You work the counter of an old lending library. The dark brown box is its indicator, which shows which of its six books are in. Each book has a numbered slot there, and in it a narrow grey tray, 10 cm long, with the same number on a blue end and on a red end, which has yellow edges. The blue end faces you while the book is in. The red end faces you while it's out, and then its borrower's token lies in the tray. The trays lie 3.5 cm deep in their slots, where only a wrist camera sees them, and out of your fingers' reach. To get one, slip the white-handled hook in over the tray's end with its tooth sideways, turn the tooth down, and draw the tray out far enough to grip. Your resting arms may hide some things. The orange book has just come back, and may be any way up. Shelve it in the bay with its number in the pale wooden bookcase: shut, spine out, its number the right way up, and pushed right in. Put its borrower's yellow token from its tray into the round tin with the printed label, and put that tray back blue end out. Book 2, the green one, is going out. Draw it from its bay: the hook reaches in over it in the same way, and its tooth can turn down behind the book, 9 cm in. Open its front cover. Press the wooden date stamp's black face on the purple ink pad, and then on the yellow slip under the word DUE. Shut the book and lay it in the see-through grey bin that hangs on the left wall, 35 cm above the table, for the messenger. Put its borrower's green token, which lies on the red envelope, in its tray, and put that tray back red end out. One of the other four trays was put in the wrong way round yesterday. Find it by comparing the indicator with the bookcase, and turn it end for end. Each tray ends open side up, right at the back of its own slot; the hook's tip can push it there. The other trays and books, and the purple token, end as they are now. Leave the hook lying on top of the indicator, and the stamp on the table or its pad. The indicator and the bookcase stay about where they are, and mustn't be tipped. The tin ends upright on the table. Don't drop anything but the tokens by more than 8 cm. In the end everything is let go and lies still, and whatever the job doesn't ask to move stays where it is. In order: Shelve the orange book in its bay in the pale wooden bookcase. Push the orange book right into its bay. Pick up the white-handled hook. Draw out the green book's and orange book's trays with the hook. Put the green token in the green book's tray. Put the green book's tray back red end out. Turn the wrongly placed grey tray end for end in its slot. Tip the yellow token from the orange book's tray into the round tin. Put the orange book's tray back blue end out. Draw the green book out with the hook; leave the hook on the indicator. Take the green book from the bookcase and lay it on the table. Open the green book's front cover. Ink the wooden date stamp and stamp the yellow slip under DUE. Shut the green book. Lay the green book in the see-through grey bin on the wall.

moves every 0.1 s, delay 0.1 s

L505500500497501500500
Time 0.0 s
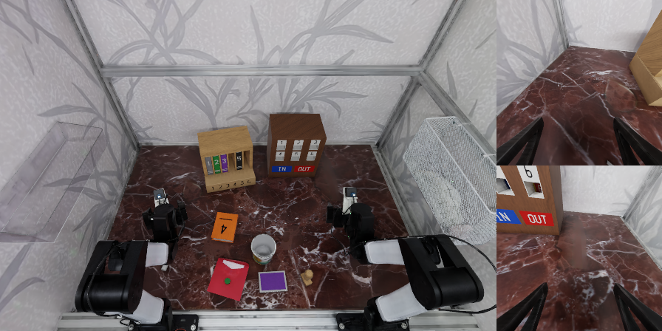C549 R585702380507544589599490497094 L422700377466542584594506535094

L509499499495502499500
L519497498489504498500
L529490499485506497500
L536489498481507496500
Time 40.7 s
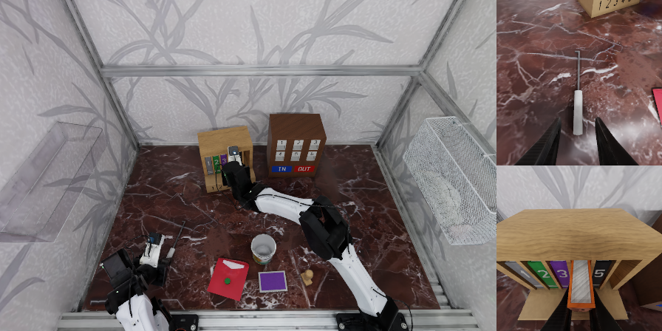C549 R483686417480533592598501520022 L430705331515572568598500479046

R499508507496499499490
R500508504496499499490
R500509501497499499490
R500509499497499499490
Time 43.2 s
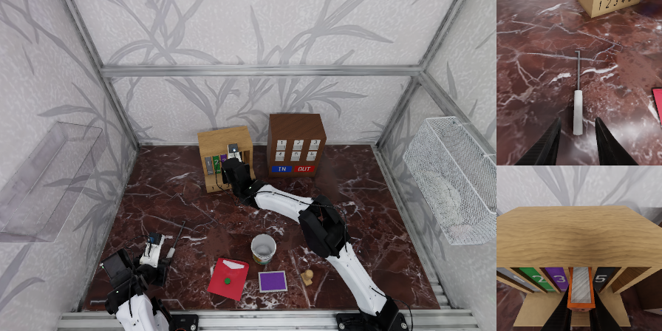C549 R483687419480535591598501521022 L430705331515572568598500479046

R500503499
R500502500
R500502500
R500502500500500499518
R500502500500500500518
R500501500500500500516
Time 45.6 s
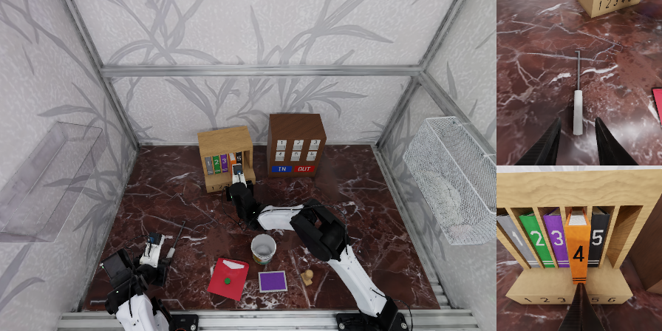C549 R486699410479524595598502521000 L430705331515572568598500479046

R501481495
R501481498
R499482501
R498488505
R498494507
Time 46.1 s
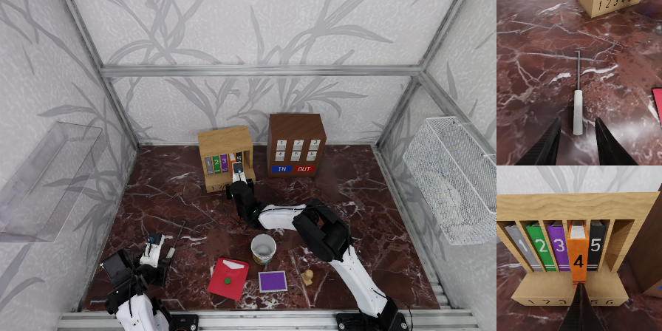C549 R486695410479522595598502522000 L430705331515572568598500479046

R497495510
R498499509
R498505506
R499511504498500497500
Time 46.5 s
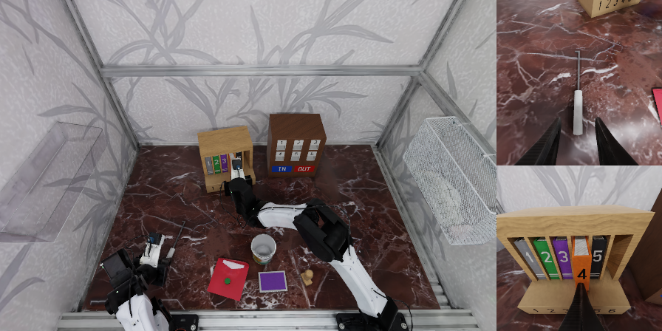C549 R484690411478518596598504522000 L430705331515572568598500479046

R500514503498500497500
R500514503498500497500
R500514503498500497500
R500514503498500497500
R500514503498500497500
R501514503498500497500
R501515503497500497500
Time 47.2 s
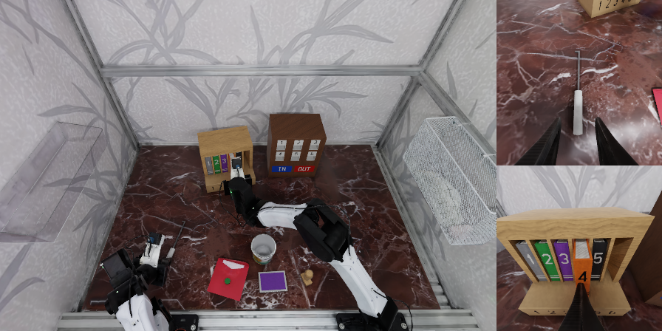C549 R484690411478518596598503522000 L430705331515572568598500479046

R501515502497500497500
R501513502498500498500
R501511501
R501511501
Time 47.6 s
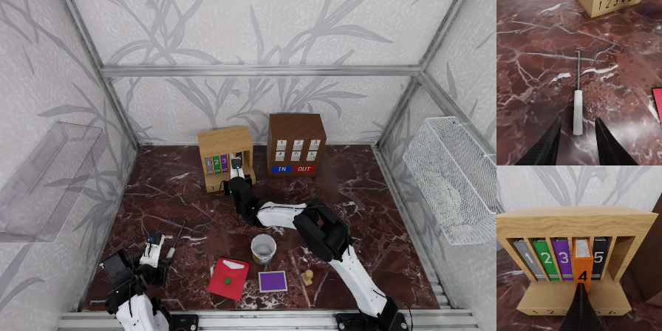C549 R484691411478519596598502522000 L430705331515572568598500479046

R501511501
R501511501
R501511501
R501511501
R501510501
R501506501
hold
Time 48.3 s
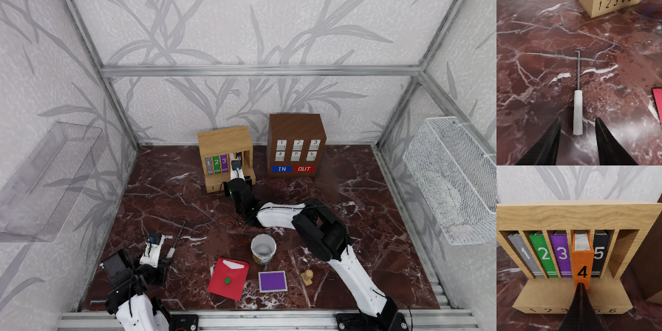C549 R484693412479521596598501522000 L430705331515572568598500479046

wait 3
R499499501
R499499503
R498499505
R498499508
R499500507
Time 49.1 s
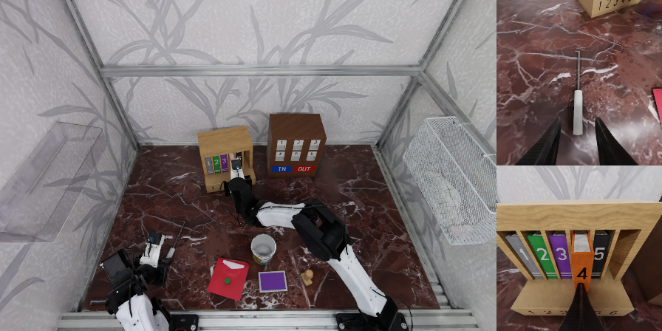C549 R484693413478520596598502522000 L430705331515572568598500479046

R499502508
R499503508
R498503508
R499503508
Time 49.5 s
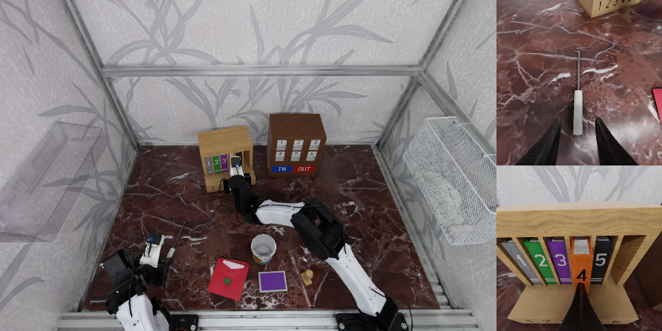C549 R483692415478519596598503522000 L430705331515572568598500479046

R499503509
R499503508
R499504509
R499504508
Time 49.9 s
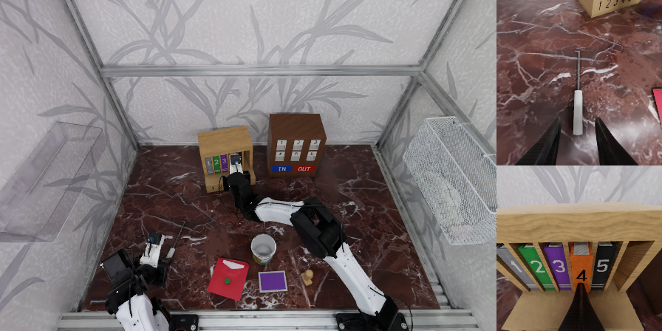C549 R483692418478519596598503522000 L430705331515572568598500479046

R499504508
R499504508
R499504509
R499504507
